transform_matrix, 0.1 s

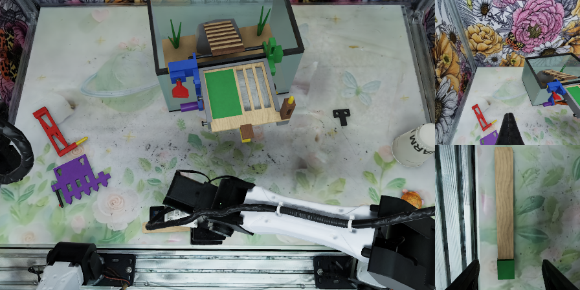R 108 54 69, 2 27 -96, 100 4 3, 69. L 197 304 427, 94 0 -33, 0 -100 1, 0. Camera -1 3 844, 34 2 -94, 1 -100 -2
right matrix: -0.048 0.999 0.022 0.108 0.963 0.040 0.268 0.054 0.266 0.034 -0.963 0.069; gripper: 0.069
left matrix: 0.332 0.000 0.943 0.197 0.005 -1.000 -0.002 0.304 0.943 0.005 -0.332 0.427; gripper: 0.000

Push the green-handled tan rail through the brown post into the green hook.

right matrix: -0.056 0.998 -0.006 0.102 0.970 0.056 0.236 0.047 0.236 0.007 -0.972 0.063
left matrix: 0.328 0.004 0.945 0.197 0.006 -1.000 0.002 0.305 0.945 0.005 -0.328 0.428
